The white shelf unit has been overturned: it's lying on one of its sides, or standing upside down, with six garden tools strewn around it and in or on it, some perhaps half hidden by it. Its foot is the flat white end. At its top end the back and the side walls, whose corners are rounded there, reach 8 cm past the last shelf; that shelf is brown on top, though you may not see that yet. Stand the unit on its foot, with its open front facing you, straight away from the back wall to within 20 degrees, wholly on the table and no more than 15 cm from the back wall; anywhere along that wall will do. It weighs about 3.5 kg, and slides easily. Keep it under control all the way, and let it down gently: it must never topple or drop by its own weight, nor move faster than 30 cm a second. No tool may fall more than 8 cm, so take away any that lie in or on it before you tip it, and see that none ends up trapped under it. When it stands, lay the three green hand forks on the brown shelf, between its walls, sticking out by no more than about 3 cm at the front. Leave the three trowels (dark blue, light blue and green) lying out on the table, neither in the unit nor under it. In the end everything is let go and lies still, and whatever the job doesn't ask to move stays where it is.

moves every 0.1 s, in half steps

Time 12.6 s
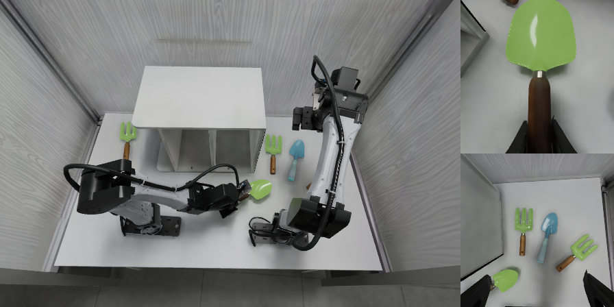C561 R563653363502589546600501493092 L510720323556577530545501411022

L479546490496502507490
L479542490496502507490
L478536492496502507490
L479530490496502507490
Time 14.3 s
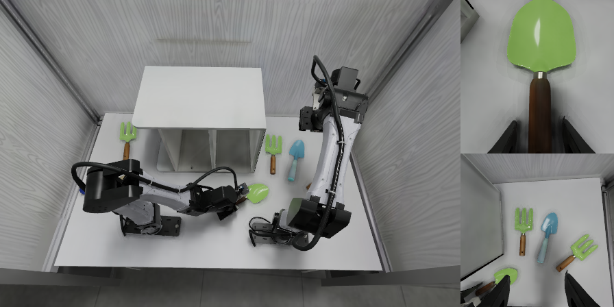C561 R563653363502589546600501493052 L508725322554580527544501410044

hold
hold
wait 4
L485478493
L470458485
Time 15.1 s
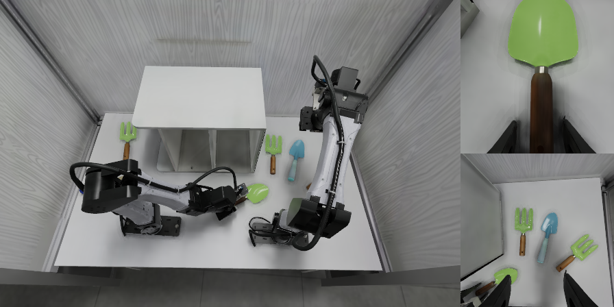C561 R563653363502589546600501493051 L505725321552581527544502410044

L466430484501500493500
L470416485500498487500
L482440490499496489500
L486436501496492480505
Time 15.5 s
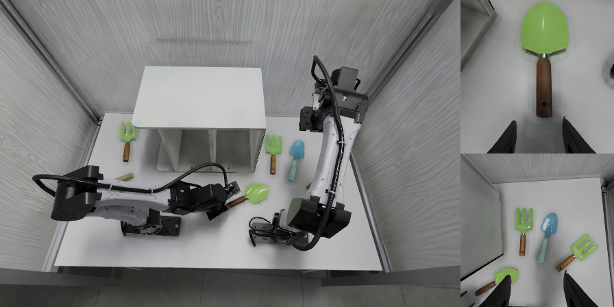C561 R563653363502589546600501493051 L499715319554580527544500410045

L478430513494490474506
L481426513493490471500
R482502484504500498500 L474430518492490469500
R464502472510500495500 L466438518488490471500
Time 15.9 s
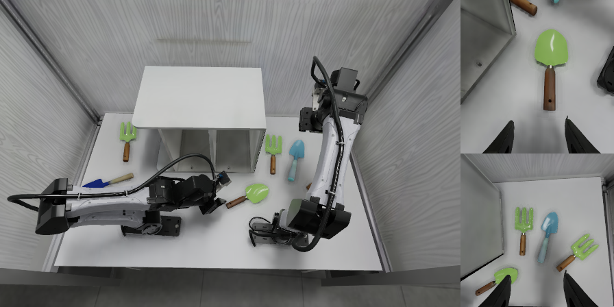C561 R562654362502589546600501494051 L494704323563572529550491414049

R460500466511500493500 L471446515489492472500
R451496459515500492500 L477448509491496471500
R447504455516502493500 L475454505491496474500
R440508447516502493500 L472448508491496474500
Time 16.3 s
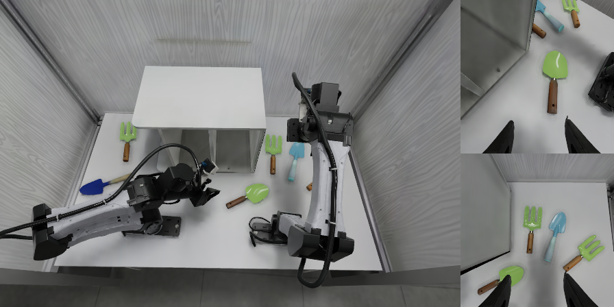C561 R552654355502584554600498499051 L489695327572561532554479419049

R464504462512506495500 L484464500493500481500
R466504469517506496500 L484454500495500478500
R456510468521504497500 L477440502496496471500
R452514464520502498500 L474432506497494469500
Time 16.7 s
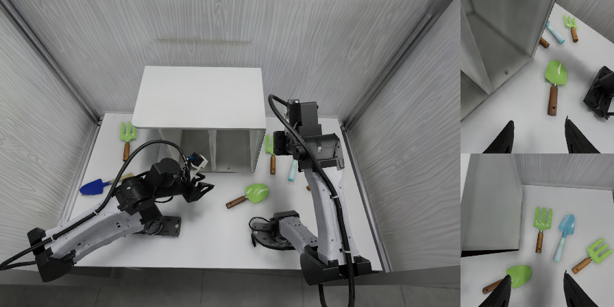C561 R542655348500579562600496504051 L483690330576554536557471423049

R452508470523504501500 L474420506497492463500
R449506480529506503500 L471408504498492459500
R465508491521510503500 L481414497501496464500
R466508500523514504500 L485414493501498464500
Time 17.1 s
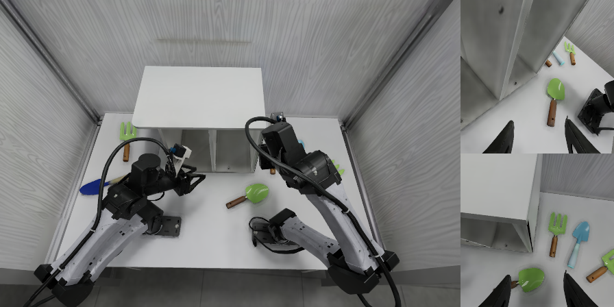C561 R531656343494571570599497511051 L478681333579542544560460430049

R455502506529512506500 L482416493500496463500
R454504505529510506500 L480420496500494466500
R455502506532514506500 L483420489500498466500
R447502510535514506500 L485424487499498467500
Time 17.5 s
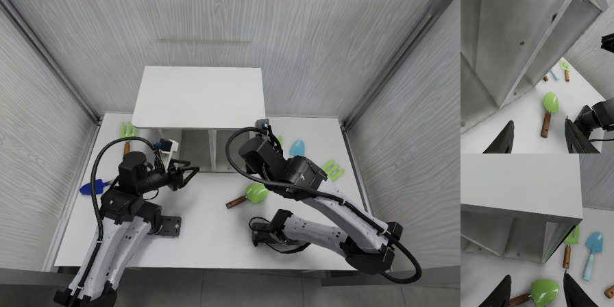C561 R520658342489561578599499514051 L472673337580531552560451437049

R436504511537514505500 L483422489500498466500
R461504512529514503500 L496436483502504473500
R461500514530516502500 L496438483501504474500
R450496515533516504500 L490434487501500474500
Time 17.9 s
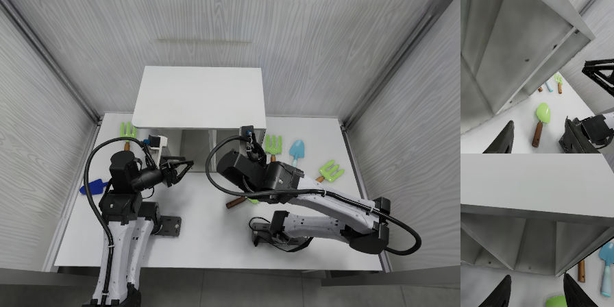C561 R509659344489549586599501512051 L469667338580522556557441442049

R432502515537514503500 L481428494501494472500
R458506512528512498500 L493440486501500477500
R464502514529514496500 L495444485499502476500
R453496521531516500500 L488442490498498475500
